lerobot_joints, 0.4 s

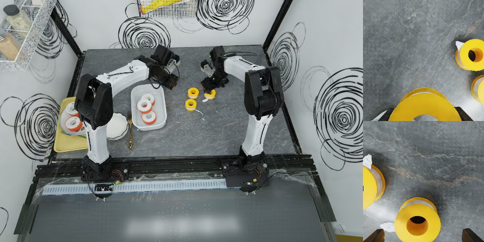R joints 13 110 80 -44 -4 -16, 403 -196 60, 23 13 -97, 50 -87 0, 81. L joints -36 115 92 -38 2 1, 403 13 111, 39 -30 -87, -59 -80 1, 57. Camera -191 -21 841, 46 -2 -89, -4 -100 0
{"right_j1.pos": 13.0, "right_j2.pos": 110.4, "right_j3.pos": 79.6, "right_j4.pos": -44.4, "right_j5.pos": -3.9, "right_j6.pos": -16.1, "right_grip.pos": 90, "left_j1.pos": -35.5, "left_j2.pos": 115.5, "left_j3.pos": 92.3, "left_j4.pos": -38.2, "left_j5.pos": 1.8, "left_j6.pos": 1.2, "left_grip.pos": 64}

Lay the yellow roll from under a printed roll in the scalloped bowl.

{"right_j1.pos": 13.6, "right_j2.pos": 110.4, "right_j3.pos": 78.2, "right_j4.pos": -44.0, "right_j5.pos": -3.9, "right_j6.pos": -15.4, "right_grip.pos": 89, "left_j1.pos": -31.6, "left_j2.pos": 91.6, "left_j3.pos": 63.8, "left_j4.pos": -31.5, "left_j5.pos": -5.3, "left_j6.pos": -9.7, "left_grip.pos": 19}
